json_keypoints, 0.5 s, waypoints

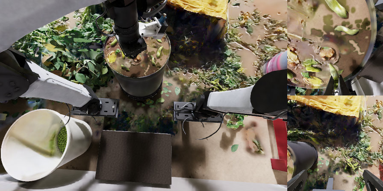R 281 -270 495, 46 2 -89, 2 -100 -2, 95. L 159 51 376, 0 0 -100, -88 -47 0, 9. Camera -87 -9 745, 27 4 -96, 5 -100 -3
{"right": {"points": [225.8, -272.9, 601.5, 280.1, -212.8, 496.0, 282.4, -327.4, 494.2]}, "left": {"points": [158.7, 51.5, 495.8, 145.7, 44.3, 375.8, 171.4, 57.9, 375.7]}}

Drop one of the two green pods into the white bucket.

{"left": {"points": [199.1, 221.2, 494.2, 190.2, 210.4, 374.2, 206.0, 232.3, 374.1]}}
